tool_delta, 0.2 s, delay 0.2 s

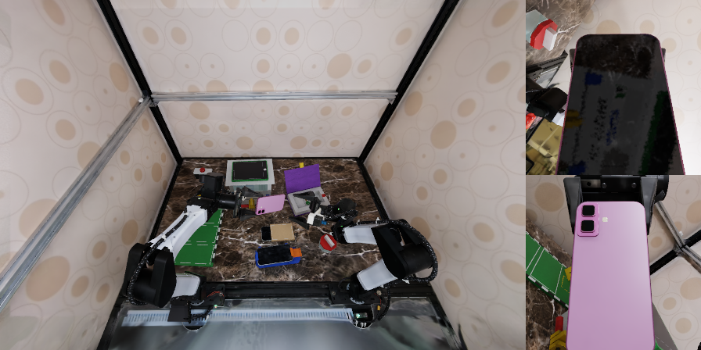R 126 670 398, -98 -8 16, 16 -78 61, 94. L -17 636 388, 98 21 1, 16 -78 60, 71. Camera 887, 0 76 64, 100 0 0

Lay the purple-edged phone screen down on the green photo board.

R494503513497496502501 L500500500500500500489
